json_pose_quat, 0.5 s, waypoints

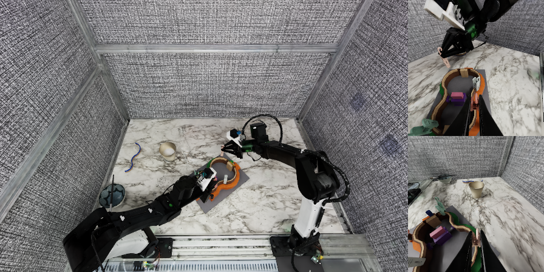R 400 -30 149, 14 93 -35, 99 -15 0, 12. L 226 28 149, 56 -76 -33, -80 -60 0, 12. Camera -127 75 880, 64 -1 -77, -1 -100 0
{"right": {"position": [0.400, -0.030, 0.149], "rotation": [0.373, -0.624, -0.533, -0.434], "gripper": 0.012}, "left": {"position": [0.226, 0.028, 0.149], "rotation": [0.260, 0.728, -0.366, 0.518], "gripper": 0.012}}

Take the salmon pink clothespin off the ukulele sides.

{"right": {"position": [0.400, -0.029, 0.149], "rotation": [0.373, -0.623, -0.534, -0.434], "gripper": 0.000}, "left": {"position": [0.225, 0.029, 0.148], "rotation": [0.254, 0.734, -0.367, 0.511], "gripper": 0.000}}
